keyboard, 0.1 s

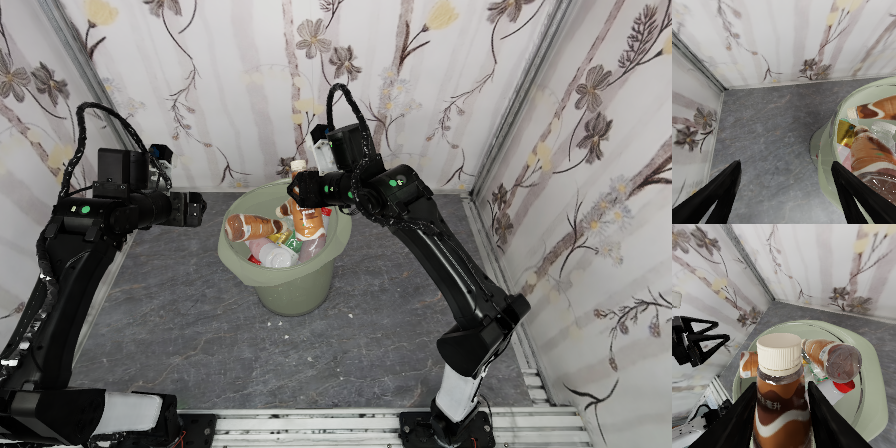R -56 482 495, -64 56 53, 76 39 52, 47. L -318 528 491, 7 67 74, 100 0 -9, 89. Camera 869, 2 77 64, 100 -2 0

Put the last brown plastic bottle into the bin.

R> a5 f17 s3 k1 q1 l4 x46
